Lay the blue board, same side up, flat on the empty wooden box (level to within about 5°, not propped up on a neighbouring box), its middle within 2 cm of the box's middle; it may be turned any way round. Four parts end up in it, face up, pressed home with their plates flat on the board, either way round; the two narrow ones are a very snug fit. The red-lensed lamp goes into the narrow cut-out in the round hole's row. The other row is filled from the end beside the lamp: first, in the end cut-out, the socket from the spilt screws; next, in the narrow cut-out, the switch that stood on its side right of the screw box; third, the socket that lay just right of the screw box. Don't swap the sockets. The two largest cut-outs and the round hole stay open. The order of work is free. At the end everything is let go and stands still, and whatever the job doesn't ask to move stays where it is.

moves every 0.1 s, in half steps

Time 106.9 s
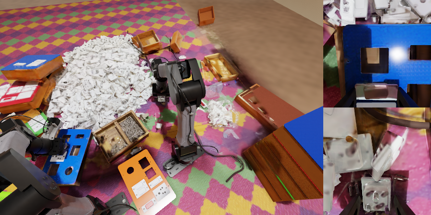C555 R505673393499598520600502500051 L393662312500594533600500500057

L493498500
L494498501
hold
hold
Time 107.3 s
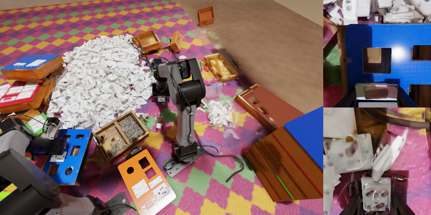C555 R505673393499598520600502500051 L392662312499595532600501501057

hold
hold
L499498502500500500514
L499498502502500501512
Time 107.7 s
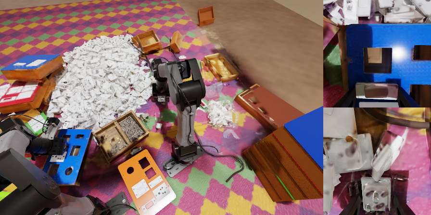C555 R505673393499598520600502500051 L392662312499595532600501501059

L502498501501500498508
hold
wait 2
L503484502
L503468502
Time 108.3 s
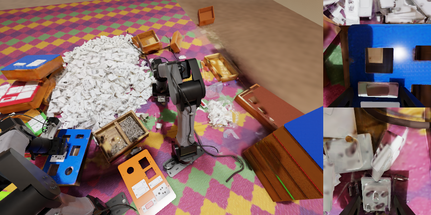C555 R505673393499598520600502500051 L391661312498595532600502501068

L504468508
L510476510
L514488508
L514492505
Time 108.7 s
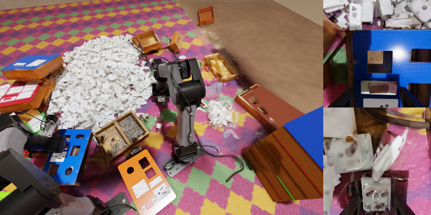C555 R505673393499598520600502500051 L391659313498595532600501501068

L509500504503502500470
L505508504503500500470
L505518504503502500485
L509530501
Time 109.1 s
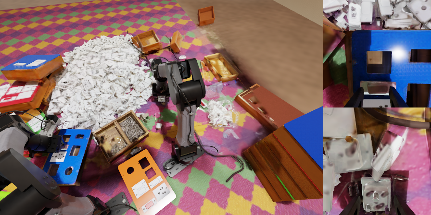C555 R505673393499598520600502500051 L391659313498595532600501501038

L509530501
L509524501
R498500499500500500466 L505514504
R498498499500500500466 L505512504
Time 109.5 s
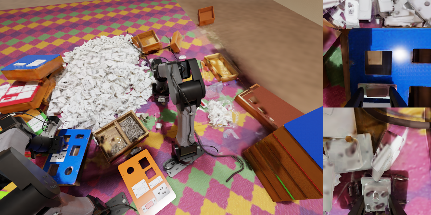C555 R505673393499598520600502500034 L392661313499595532600501501038

R500498500500500500482 L508512503
R500500500500500500485 L508512503
R500498500500500500485 L508512503
R500498500501500498485 L507512500
L507512500
L507512500
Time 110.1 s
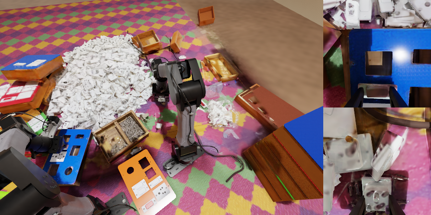C555 R505673393498598520600502500033 L391661313499595532600501501038

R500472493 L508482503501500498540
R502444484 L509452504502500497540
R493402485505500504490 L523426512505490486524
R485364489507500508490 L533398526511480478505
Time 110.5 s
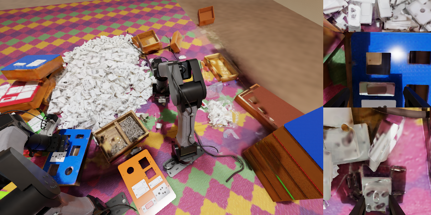C555 R506669391499599517600501499033 L392657315500594533600499503080

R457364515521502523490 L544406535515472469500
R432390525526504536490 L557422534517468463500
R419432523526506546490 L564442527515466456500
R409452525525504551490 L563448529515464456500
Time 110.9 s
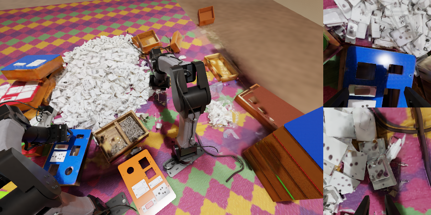C555 R499657393488596525599513496021 L398650320510592539597483517082

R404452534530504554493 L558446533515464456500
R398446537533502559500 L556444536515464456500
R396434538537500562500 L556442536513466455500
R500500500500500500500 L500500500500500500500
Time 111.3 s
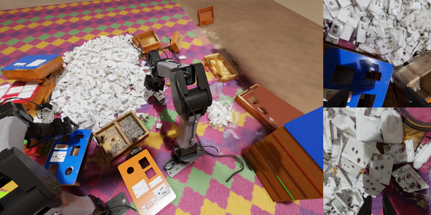C555 R489658394470590531594533494018 L405648325520587545588464531082

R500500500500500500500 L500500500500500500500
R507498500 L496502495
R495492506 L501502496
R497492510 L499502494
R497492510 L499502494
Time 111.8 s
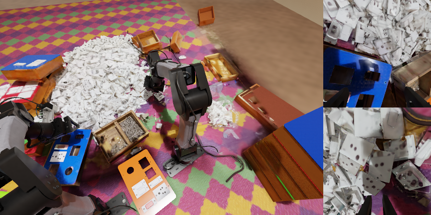C555 R489658392471591529594533493018 L405648325520587545588464530082

R503492510510488490529 L504484495502496497500
R509494509514476481529 L508466496505492494500
R516494509518468471515 L522460507505484479500
R517496507520462465500 L539454518508478469500
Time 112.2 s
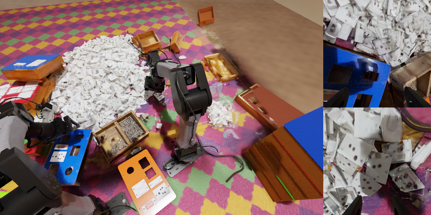C555 R491659393475592530597526501046 L406647325522586545585461534082

R518496506520458463500 L547446527510472460500
R519496504520456460500 L551442532507472456500
R522498504520456460500 L557438534507472453500
R523498502518456459500 L557438534507472450500
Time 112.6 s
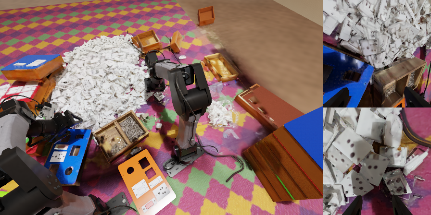C555 R493660393484593533597510520046 L412644329532581550571445544082

R522498501518454459500 L556442531503472448500
R521494505520454460500 L556442529501472448500
R521492505520454460500 L556440529499474447500
R520488510522456459500 L554440527497476446500
